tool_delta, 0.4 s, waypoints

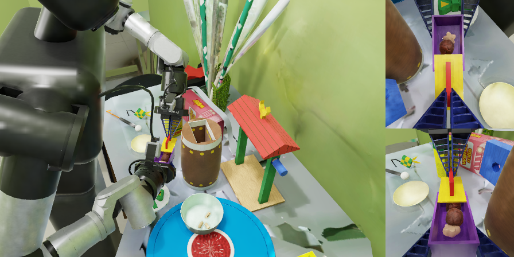R -101 772 694, 15 41 90, 99 1 -16, 52. L -84 749 794, -11 79 -61, -99 -1 16, 7. Camera 851, 0 67 75, 100 0 0

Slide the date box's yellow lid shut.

R500500500500500500459 L523501512500500500493
